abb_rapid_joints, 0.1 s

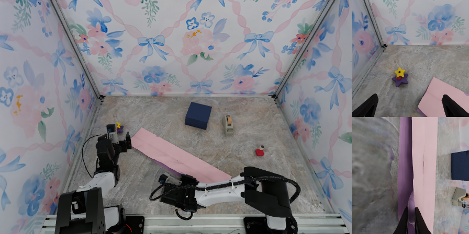R joints 79 112 62 -25 48 2, 191 39 38, 76 3 -65, 62 -34 71, 9. L joints 9 70 17 37 4 4, 357 352 142, 96 9 -27, 8 -100 -4, 92. Camera -123 75 874, 63 0 -78, 1 -100 0
T_ROB_R: MoveAbsJ [79.3,111.8,62.4,-25.1,47.9,1.7], vmax, fine, tool0;
T_ROB_R: g_MoveTo 8.6;
T_ROB_L: MoveAbsJ [9.1,70.1,17.3,37.3,4.1,3.5], vmax, fine, tool0;
T_ROB_L: g_MoveTo 91.6;

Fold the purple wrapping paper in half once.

T_ROB_R: MoveAbsJ [79.3,111.8,62.4,-25.2,48.0,1.7], vmax, fine, tool0;
T_ROB_R: g_MoveTo 30.5;
